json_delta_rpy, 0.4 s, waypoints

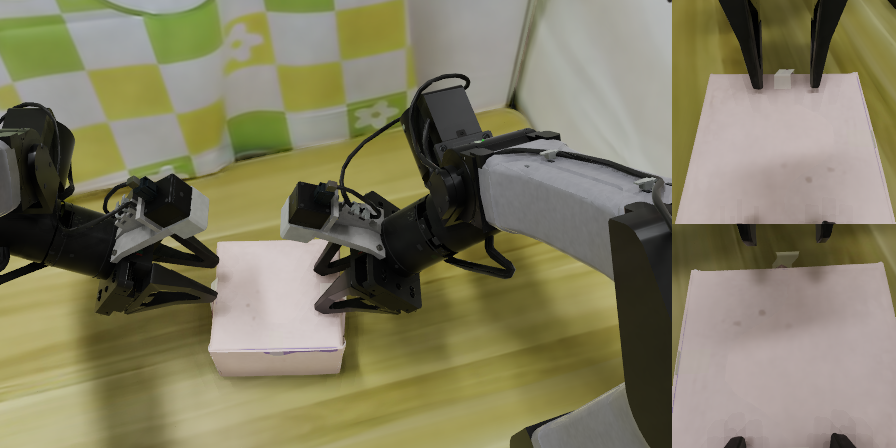R 246 -90 77, 16 70 -70, 97 -25 -3, 40. L 275 22 95, -20 -82 -53, -97 24 -1, 36. Camera -125 0 726, 55 -15 -82, -26 -97 0

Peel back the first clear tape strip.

{"right": {"position": {"x": -2.8, "y": 5.2, "z": -9.3}, "rotation": {"roll": 1.8, "pitch": -0.7, "yaw": 0.0}}, "left": {"position": {"x": 0.4, "y": 8.1, "z": -12.7}, "rotation": {"roll": 3.3, "pitch": 0.0, "yaw": 0.1}}}
